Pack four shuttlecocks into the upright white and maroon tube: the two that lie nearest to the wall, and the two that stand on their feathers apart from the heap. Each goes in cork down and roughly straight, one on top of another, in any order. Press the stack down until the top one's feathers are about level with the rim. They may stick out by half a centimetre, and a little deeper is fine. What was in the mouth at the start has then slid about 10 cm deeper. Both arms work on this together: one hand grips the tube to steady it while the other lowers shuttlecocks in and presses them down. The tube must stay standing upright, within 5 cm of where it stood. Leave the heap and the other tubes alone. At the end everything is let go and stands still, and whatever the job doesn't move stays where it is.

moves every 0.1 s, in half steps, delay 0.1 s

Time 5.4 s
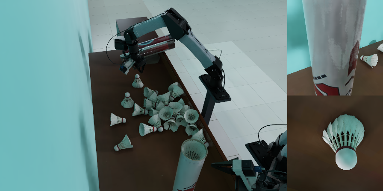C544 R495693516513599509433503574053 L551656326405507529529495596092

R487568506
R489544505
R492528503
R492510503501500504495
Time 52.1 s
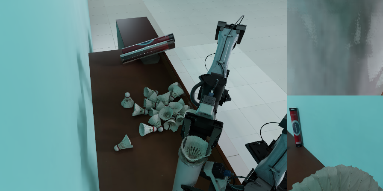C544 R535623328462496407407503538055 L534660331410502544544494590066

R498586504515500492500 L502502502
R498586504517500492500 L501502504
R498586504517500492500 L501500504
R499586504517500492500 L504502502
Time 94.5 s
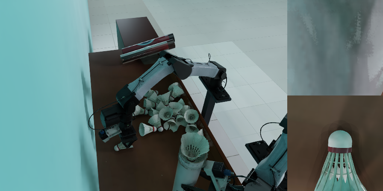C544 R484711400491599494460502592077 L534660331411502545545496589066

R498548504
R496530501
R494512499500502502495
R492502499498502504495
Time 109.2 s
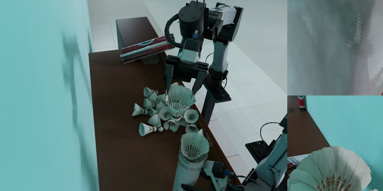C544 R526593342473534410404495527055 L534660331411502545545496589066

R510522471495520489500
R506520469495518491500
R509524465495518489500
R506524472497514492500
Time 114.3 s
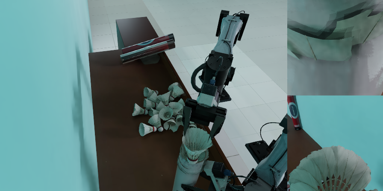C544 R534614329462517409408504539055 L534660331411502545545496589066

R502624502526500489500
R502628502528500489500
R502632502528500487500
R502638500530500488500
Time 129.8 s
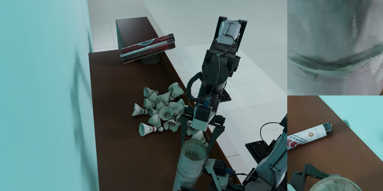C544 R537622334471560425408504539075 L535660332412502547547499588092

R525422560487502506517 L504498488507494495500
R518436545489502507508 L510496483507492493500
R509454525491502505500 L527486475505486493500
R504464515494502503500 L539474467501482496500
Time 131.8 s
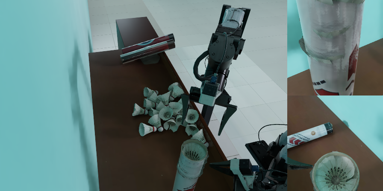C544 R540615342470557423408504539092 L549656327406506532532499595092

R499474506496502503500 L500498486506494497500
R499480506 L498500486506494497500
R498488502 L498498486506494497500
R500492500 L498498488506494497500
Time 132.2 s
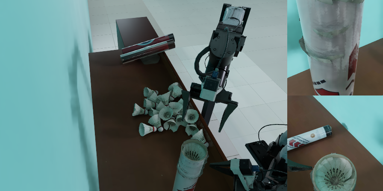C544 R540613343468555423408503540092 L550656327405507532532499595092

R500492500 L498498488506494497500
R500492500 L498498486506494497500
R498492500 L498498486506494497500
R498492500 L498498486506494497500
R498492500 L498498488506494497500
R500492500 L498498486508494497500
R500492500 L498498488506494497500
R500492500 L498500488506494497500
R500492500 L498498488506494497500
R500492500 L498500488506494497500
R500492500 L498498488506494497500
R500492500 L498498488506494497500
R500492500 L498498488506494497500
R500492500 L498498488506494497500
R500492500 L498498488506494497500
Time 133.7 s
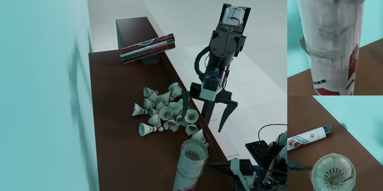C544 R540613343468555423408503540092 L550656326405507532532498595092

R500492500 L497498490504494497500
R498492500 L497498490
R498494500 L497498492
L497498494
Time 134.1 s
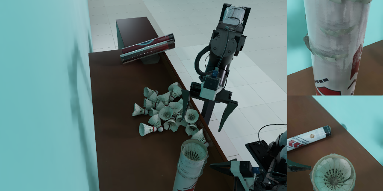C544 R540612343468555423408503540092 L550656326405507530530495595092

L497498494
L499498494
L499498496
L499496496
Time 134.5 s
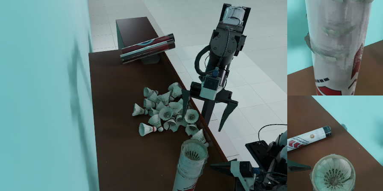C544 R540612343468555423408503540092 L550656325405507530530495595092

L499498496
L497498496
L497498496
L499498496
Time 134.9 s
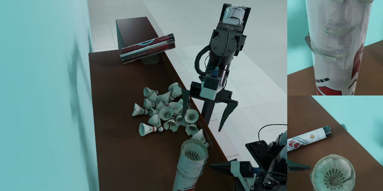C544 R540612343468555423408503540092 L550656325405507530530495595092

L499498496
L497498496
L497498496
L499498496
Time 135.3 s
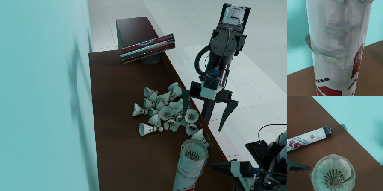C544 R540612343468555423408503540092 L550656325405507530529495595092

done
